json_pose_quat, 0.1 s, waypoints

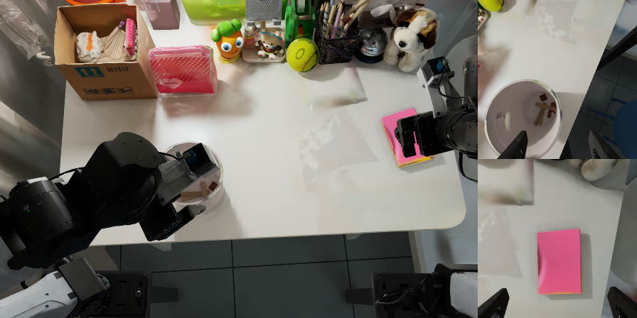R 291 -293 101, 41 11 -91, 25 -97 -1, 94. L 149 109 196, 29 -51 -81, -88 -48 -1, 59. Camera -2 -1 851, 30 5 -95, 1 -100 -5
{"right": {"position": [0.291, -0.293, 0.101], "rotation": [0.032, -0.968, -0.123, -0.215], "gripper": 0.094}, "left": {"position": [0.149, 0.109, 0.196], "rotation": [0.152, 0.817, -0.489, 0.266], "gripper": 0.059}}

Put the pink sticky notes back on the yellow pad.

{"right": {"position": [0.292, -0.294, 0.107], "rotation": [0.031, -0.965, -0.131, -0.224], "gripper": 0.095}, "left": {"position": [0.151, 0.108, 0.203], "rotation": [0.154, 0.811, -0.490, 0.279], "gripper": 0.060}}
